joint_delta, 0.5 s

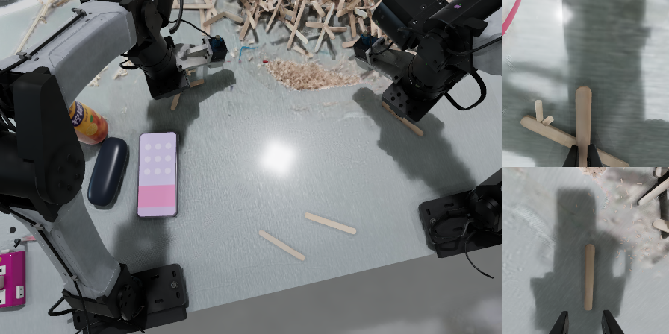R joints 22 80 47 -58 0 -10, 195 -229 64, 0 -1 -100, 53 -85 0, 27. L joints -24 123 87 -54 0 61, 362 152 15, 0 0 -100, -100 -9 0, 9. Camera 11 6 707, 22 6 -97, -23 -97 -11

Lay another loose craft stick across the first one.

R500498500500500500501 L482452515429501527495
